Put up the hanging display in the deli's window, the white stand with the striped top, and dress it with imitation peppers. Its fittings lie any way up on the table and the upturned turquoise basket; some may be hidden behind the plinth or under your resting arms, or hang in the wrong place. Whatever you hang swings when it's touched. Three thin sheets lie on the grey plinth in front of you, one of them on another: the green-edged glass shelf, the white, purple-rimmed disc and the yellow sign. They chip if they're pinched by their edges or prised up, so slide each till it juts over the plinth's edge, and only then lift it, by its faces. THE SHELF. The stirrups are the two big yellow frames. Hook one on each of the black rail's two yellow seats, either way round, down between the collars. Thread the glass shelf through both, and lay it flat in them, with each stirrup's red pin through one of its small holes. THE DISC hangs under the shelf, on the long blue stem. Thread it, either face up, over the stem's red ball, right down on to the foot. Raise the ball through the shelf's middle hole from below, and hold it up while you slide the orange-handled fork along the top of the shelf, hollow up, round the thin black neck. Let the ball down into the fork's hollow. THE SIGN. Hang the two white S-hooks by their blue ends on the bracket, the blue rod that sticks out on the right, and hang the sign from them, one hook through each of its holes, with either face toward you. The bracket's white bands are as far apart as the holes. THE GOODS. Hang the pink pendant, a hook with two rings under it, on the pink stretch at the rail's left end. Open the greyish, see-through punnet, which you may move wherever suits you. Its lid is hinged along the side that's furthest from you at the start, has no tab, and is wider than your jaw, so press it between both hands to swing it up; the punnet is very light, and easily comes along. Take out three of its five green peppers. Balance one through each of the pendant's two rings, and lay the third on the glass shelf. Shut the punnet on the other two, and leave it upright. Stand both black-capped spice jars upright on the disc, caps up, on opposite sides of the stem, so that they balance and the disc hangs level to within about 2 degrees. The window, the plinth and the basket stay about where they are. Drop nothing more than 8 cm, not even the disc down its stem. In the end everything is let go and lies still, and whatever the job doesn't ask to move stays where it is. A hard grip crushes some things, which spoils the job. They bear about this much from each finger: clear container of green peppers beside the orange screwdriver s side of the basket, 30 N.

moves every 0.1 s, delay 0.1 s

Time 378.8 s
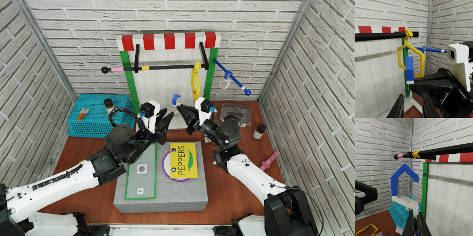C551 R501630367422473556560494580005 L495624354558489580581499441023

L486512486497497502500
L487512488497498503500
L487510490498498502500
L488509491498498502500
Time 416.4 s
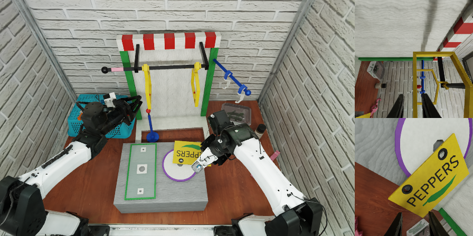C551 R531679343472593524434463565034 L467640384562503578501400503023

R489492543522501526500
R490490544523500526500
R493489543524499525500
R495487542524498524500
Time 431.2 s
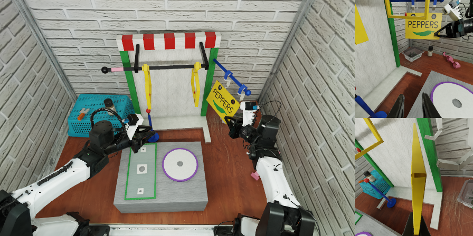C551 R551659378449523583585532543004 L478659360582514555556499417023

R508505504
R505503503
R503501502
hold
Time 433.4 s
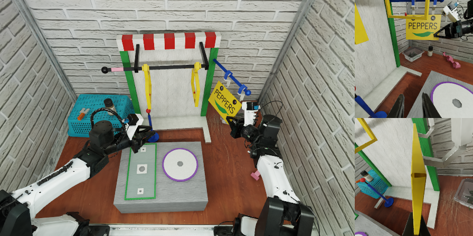C551 R553661379450524583585532542004 L478659360582514555556499417023

R509505504503500496496
R509504505504500493497
R510505505505500490496
R510505505506500489497
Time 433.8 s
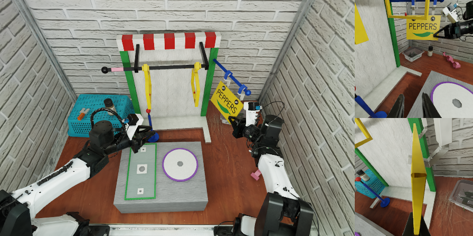C551 R556663380452525584587527542004 L478659360582514555556499417023

R511504506506500488497
R512503506507501487497
R509503505505501491497
R509503505504501491496
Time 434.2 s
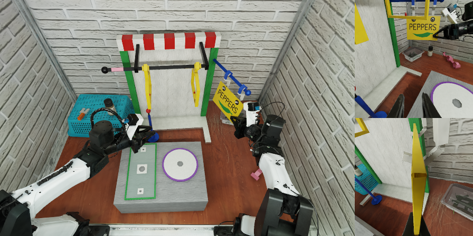C551 R558664381453524585588516544004 L478659360582514555556499417023

R510504505504501491496
R509505505503502492497
R509505504503502492497
R508505504503502492496
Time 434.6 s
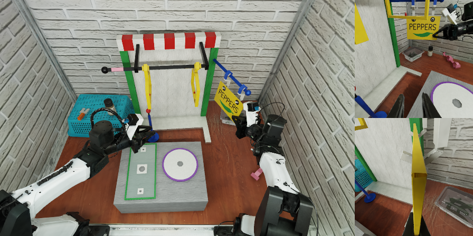C551 R560664382454524586589506545004 L478659360582514555556499417023

R509505504503502492497
R509506504503502492496
R508505503502502494497
R506505503501502496496
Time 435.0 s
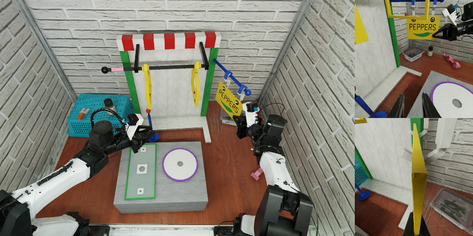C551 R562664383456524586589498546004 L478659360582514555556499417023

R505505502
R504505502
R504505501
R504505501
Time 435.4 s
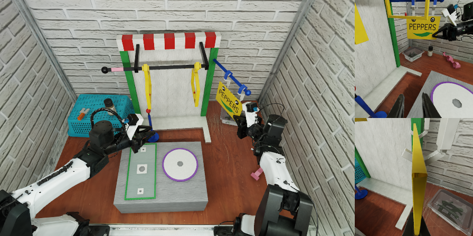C551 R562664383456524587589496546004 L478659360582514555556499417023

R504505501
R503504501
R501503500
R500502499
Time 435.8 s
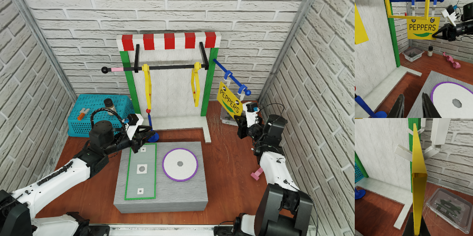C551 R563665384458525587590496544004 L478659360582514555556499417023

hold
hold
hold
hold
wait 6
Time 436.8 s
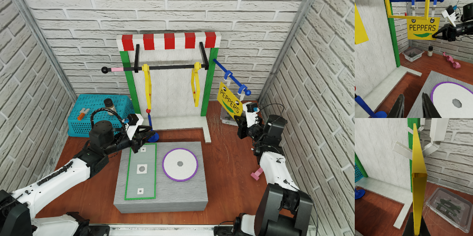C551 R563666384458525587590496544004 L478659360582514555556499417023

hold
R499500499500500501517
R499500499500500501517
R500500499500500500513
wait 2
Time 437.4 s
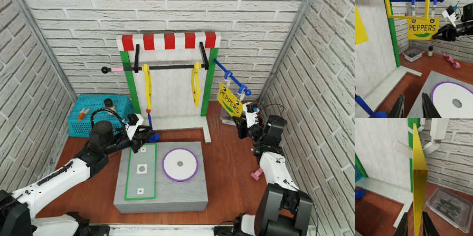C551 R563666384458525587590496544019 L478659360582514555556499417023

hold
R502499495
R505498489
R506497484
R506498482
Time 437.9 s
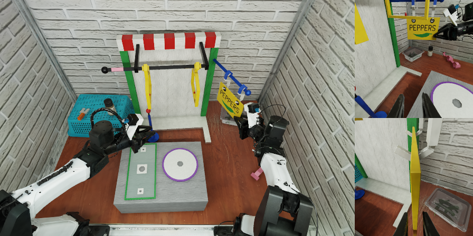C551 R565664381459523588590495543019 L478659360582514555556499417023

R506499480498498501500
R506501479497498501500
R504503482497498501500
R502504483497497500500
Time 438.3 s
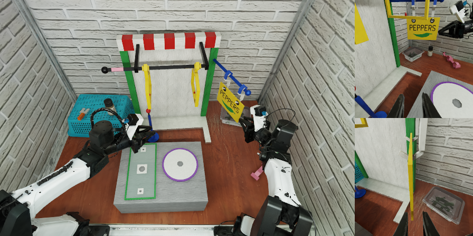C551 R568661376460522589591495542019 L478659360582514555556499417023

R501505486497497500500
R502506487496498501500
R501505488497498501500
R500505489497498501500
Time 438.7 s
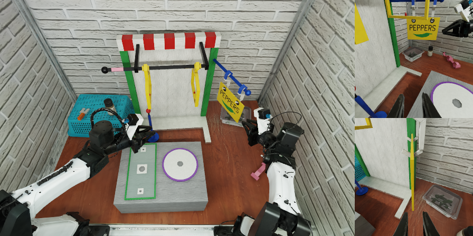C551 R570660372460523589590495543019 L478659360582514555556499417023

R500505490497498501500
R500505490497498501500
R500505492497498501500
R499505495
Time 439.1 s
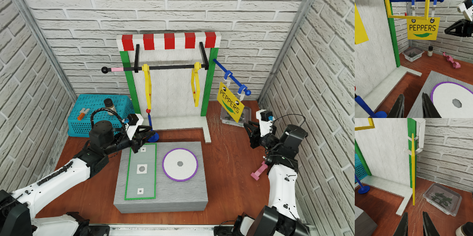C551 R571660370459523588590496543019 L478659360582514555556499417023

R498505497
R498505498
R499504499
R499504499
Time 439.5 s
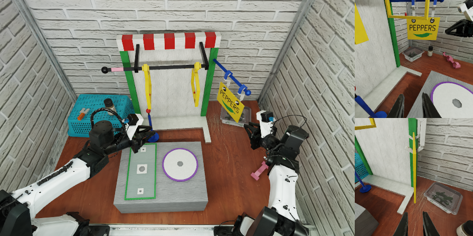C551 R571660369458524588590496544019 L478659360582514555556499417023

R499503499
R499502500
hold
hold
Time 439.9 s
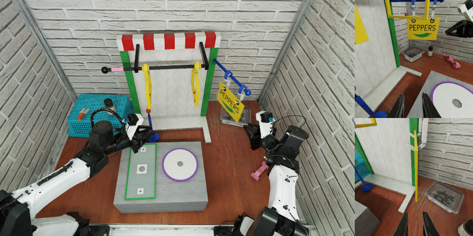C551 R570661368458525587590497544019 L478659360582514555556499417023

hold
hold
L499506493493497503516
L498511486487493506516
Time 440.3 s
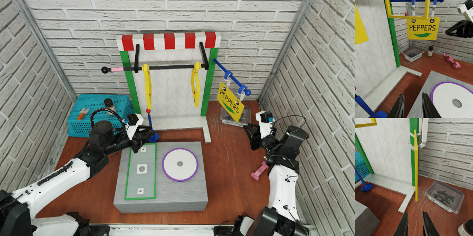C551 R570661368458525587590497544019 L478659360582514555556499417026

L497515479481490508525
L494517478478488510517
L490518480477486511521
L489519482476485511512
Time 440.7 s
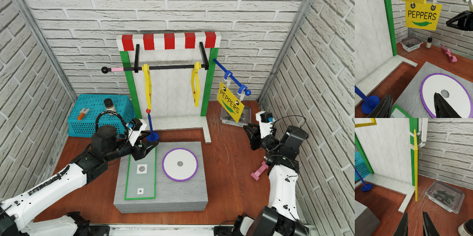C551 R570661368458525587590497544019 L479663352578528556561491421057

L487519480476484511521
L487519478476483512515
L486518477476483512510
L485517476476483512500
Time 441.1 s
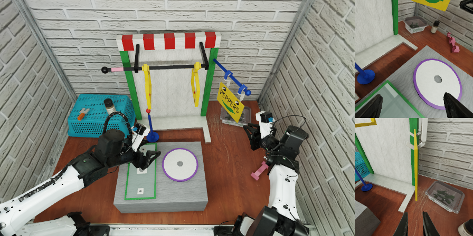C551 R570661368458525587590497544019 L478670343565551555572481433081

L483518475477483512500
L483519474477483513500
L483520473476482513500
L483521473476482514500
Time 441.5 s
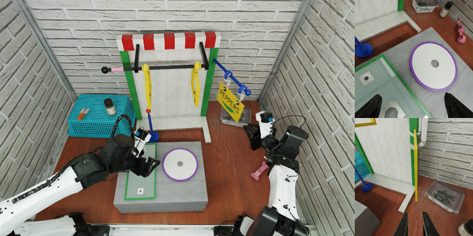C551 R570661368458525587590497544019 L476673336555567551580476445082

L483521472476482515500
L482520471477482515500
L482518469477482515500
L481517468478482515500
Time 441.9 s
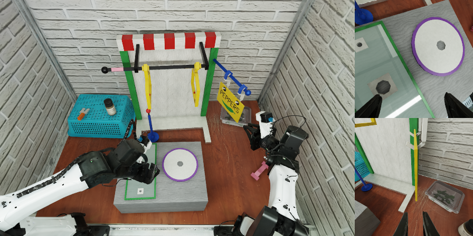C551 R570661368458525587590497544019 L474679325538584539590476463082

L482515468478483516500
L481514467478483516500
L482511466478483516500
L482509464478483516500
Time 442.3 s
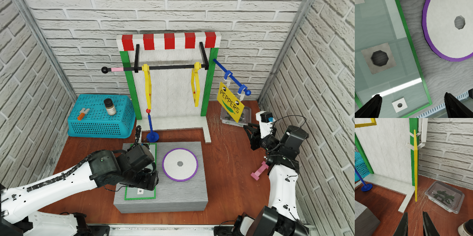C551 R570661368458525587590497544019 L472683317525593527596481478082

L484505473483487513500
L484504475485488512500
L484503476486489512500
L487502475486490512500
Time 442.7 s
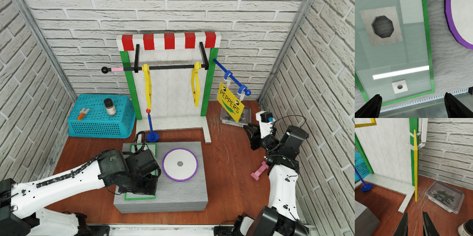C551 R570661368458525587590497544019 L470685308512598513599489492082

L488503478487491511500
L488504482489492510500
L488504484491493509500
L489503485492494509500
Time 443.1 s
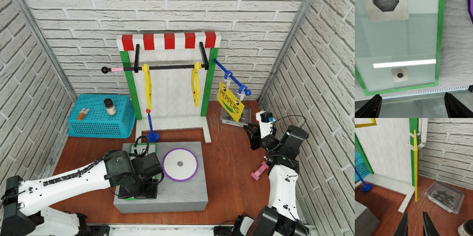C551 R570661368458525587590497544019 L470686304507600506600493499082

L490503486492495508500
L489504487492495509500
L490502489493496508500
L490501491494497507500
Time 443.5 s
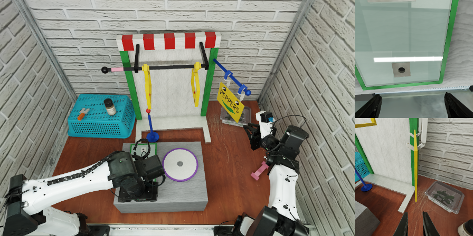C551 R570661368458525587590497544019 L470688301504600500600496504082

L490500492496498506500
L490499494497498506500
L490499495497498506500
L490499495497499506500
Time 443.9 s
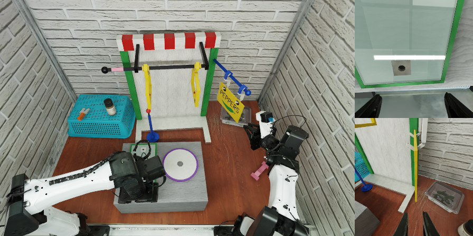C551 R570661368458525587590497544019 L470688300504600499600496504082

L490499495497499506500
L491499496497499505500
L494499497498499504500
L496499498
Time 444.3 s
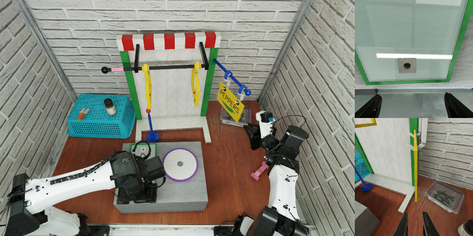C551 R570661368458525587590497544019 L468688299500600497600500505082

L498499499
hold
hold
hold
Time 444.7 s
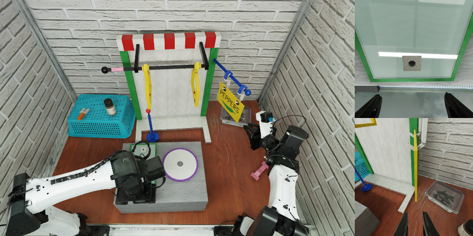C551 R570661368458525587590497544019 L467687299498600496600502506082

hold
L500503501
L500505501
L500507501
L499510501500501500500
L498511500
L498512500
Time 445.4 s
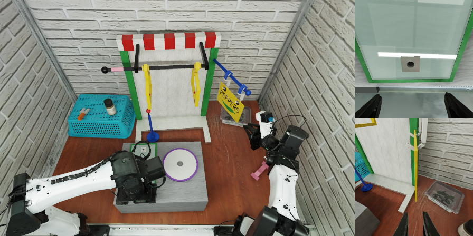C551 R570661368458525587590497544019 L467688299498600496600502506082

L498511500
L499511500
L499511500
L499511500
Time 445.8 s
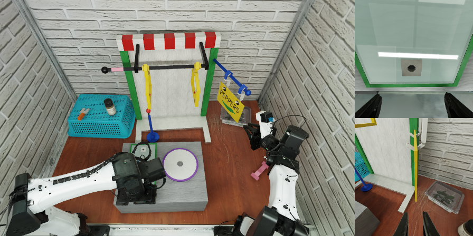C551 R570661368458525587590497544019 L467690299498600496600502506082

L499511500
L498511500
L498509500
L498507500
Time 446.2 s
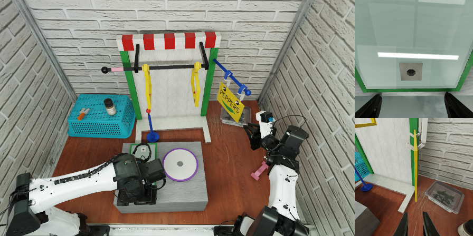C551 R570661368458525587590497544019 L467691299498600496600502506082

L498506500
L498506500
L498504500
L498504500
